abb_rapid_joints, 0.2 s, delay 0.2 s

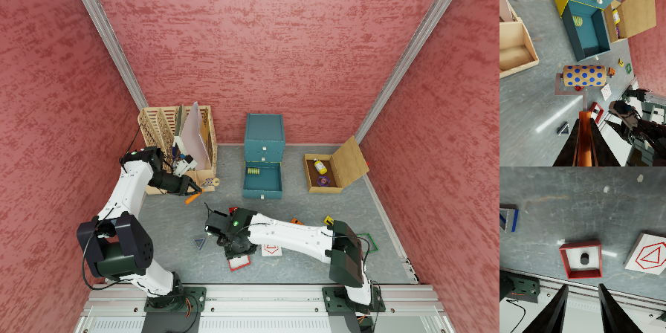R joints 70 120 104 -70 -2 58, 135 92 89, -1 7 -100, 23 -97 -7, 41. L joints 11 96 86 -80 44 30, 317 249 197, 12 -68 -72, -36 -71 61, 16. Camera -47 59 799, 63 -1 -78, 0 -100 1
T_ROB_R: MoveAbsJ [70.4,120.1,103.9,-70.0,-2.5,57.5], vmax, fine, tool0;
T_ROB_R: g_MoveTo 40.8;
T_ROB_L: MoveAbsJ [11.1,96.1,86.1,-80.1,44.1,30.0], vmax, fine, tool0;
T_ROB_L: g_MoveTo 15.6;

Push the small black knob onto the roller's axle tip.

T_ROB_R: MoveAbsJ [72.0,123.4,104.7,-71.1,-0.4,57.6], vmax, fine, tool0;
T_ROB_R: g_MoveTo 40.2;
T_ROB_L: MoveAbsJ [11.1,96.1,86.1,-80.2,44.1,30.1], vmax, fine, tool0;
T_ROB_L: g_MoveTo 0.0;
